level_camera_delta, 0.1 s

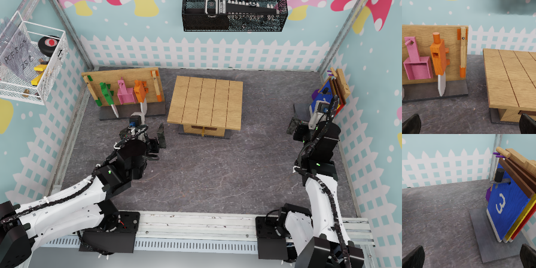R 370 706 449, 23 34 91, 97 -3 -23, 95. L -180 712 424, 9 23 97, 99 -7 -7, 95. Camera 922, 0 87 48, 100 0 0

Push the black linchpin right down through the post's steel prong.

R500500500500500500501 L493503498502497507501
